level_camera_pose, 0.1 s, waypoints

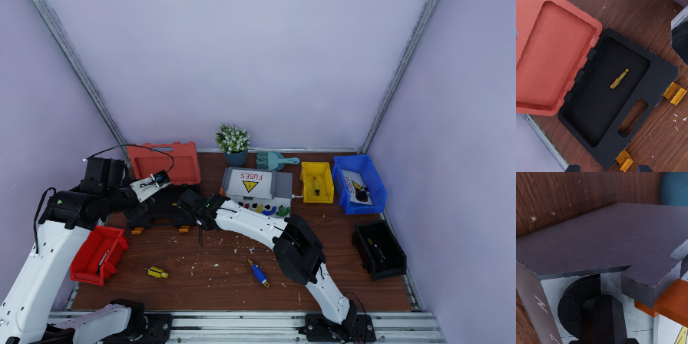R -124 741 464, 11 71 70, 20 -70 68, 26. L -324 584 401, 11 77 63, 53 49 -69, 33. Camera 877, -1 77 64, 100 1 0
R469685366511571570520430568026 L419646350511577563553549431033

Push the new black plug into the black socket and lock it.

R469685366510572569545435561014 L419646350511577563553550431034
